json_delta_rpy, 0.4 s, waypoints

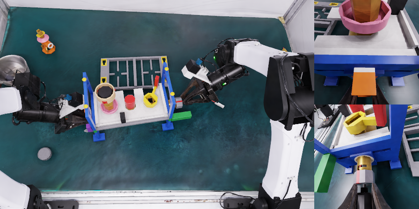R 337 -109 59, -32 82 -48, 92 14 -37, 24. L 278 204 38, 13 -81 -57, -99 -16 0, 21. Camera -14 21 724, 44 -5 -90, -2 -100 5

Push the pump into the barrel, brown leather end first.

{"right": {"position": {"x": -1.2, "y": 10.7, "z": 1.6}, "rotation": {"roll": -2.0, "pitch": 16.7, "yaw": 0.3}, "grip": 0.00}, "left": {"position": {"x": -0.1, "y": 0.0, "z": -0.1}, "rotation": {"roll": 0.0, "pitch": -0.1, "yaw": 0.0}, "grip": 0.00}}
